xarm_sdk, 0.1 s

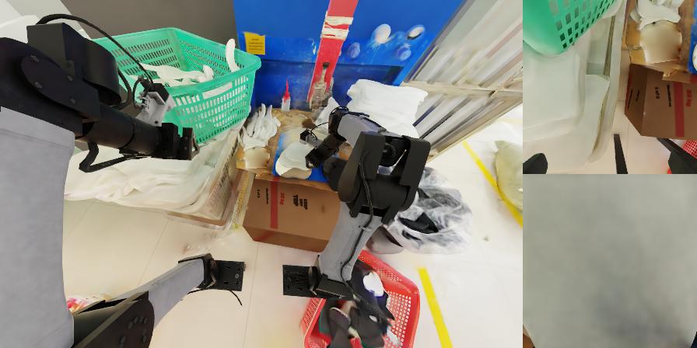R 444 -205 43, 13 18 -97, 71 -70 -3, 75. L 274 218 311, 49 0 -87, 0 -100 0, 92. Camera 47 -17 583, 51 7 -86, 6 -100 -4
right.set_servo_cartesian([443.8, -204.7, 43.4, -178.0, -13.0, 45.1])
right.set_gripper_position(690)
left.set_servo_cartesian([274.2, 217.9, 311.0, 179.7, -29.1, 0.0])
left.set_gripper_position(850)

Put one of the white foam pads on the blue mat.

right.set_servo_cartesian([480.3, -232.5, 39.8, -178.8, -16.4, 43.1])
right.set_gripper_position(659)
left.set_servo_cartesian([274.1, 217.8, 311.1, 179.7, -29.1, 0.0])
